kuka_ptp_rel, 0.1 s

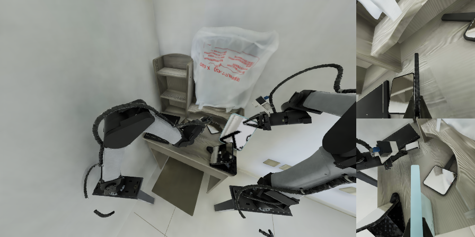R joints -26 94 69 -75 -56 -78, 290 -298 177, 28 79 -55, 78 -52 -35, 10. L joints -58 119 60 21 -42 15, 356 -37 60, 88 -14 -45, -41 -68 -60, 5. Camera -75 4 564, 69 8 -72, 8 -100 -3

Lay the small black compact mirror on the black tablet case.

R: GRIP(0.0)
L: PTP_REL {A1 -0.03, A2 -0.07, A3 0.00, A4 -0.21, A5 -0.02, A6 -0.06}
L: GRIP(0.0)
